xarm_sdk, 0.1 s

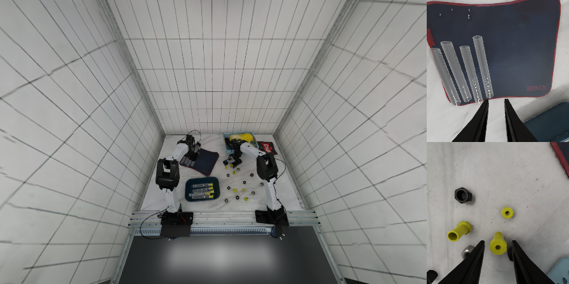R 377 -89 27, -14 22 -97, 87 49 -1, 44. L 401 224 87, 18 -14 -97, -50 -87 4, 24. Camera -126 69 923, 64 0 -76, -1 -100 0
right.set_servo_cartesian([377.1, -88.6, 26.7, -179.2, -14.8, 118.9])
right.set_gripper_position(405)
left.set_servo_cartesian([401.0, 223.7, 87.4, 177.9, -12.8, -29.3])
left.set_gripper_position(219)

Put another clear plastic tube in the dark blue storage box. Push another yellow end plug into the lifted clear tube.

right.set_servo_cartesian([377.1, -88.6, 26.7, -179.1, -14.8, 118.8])
right.set_gripper_position(396)
left.set_servo_cartesian([430.1, 229.5, 80.7, 180.1, -15.6, -23.8])
left.set_gripper_position(218)
